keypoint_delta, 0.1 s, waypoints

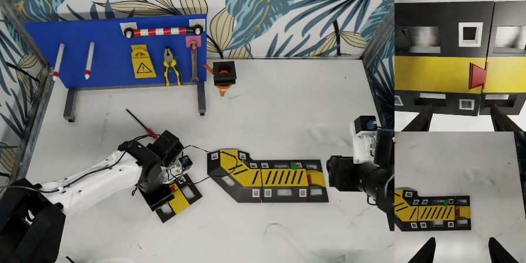R 315 642 257, 1 82 58, 100 0 -2, 64. L -136 810 252, -4 100 5, 56 6 -83, 69. Camera 861, -2 88 48, 100 2 0

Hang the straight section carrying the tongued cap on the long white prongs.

R499499501507500499498500498 L499502499505500494500501502
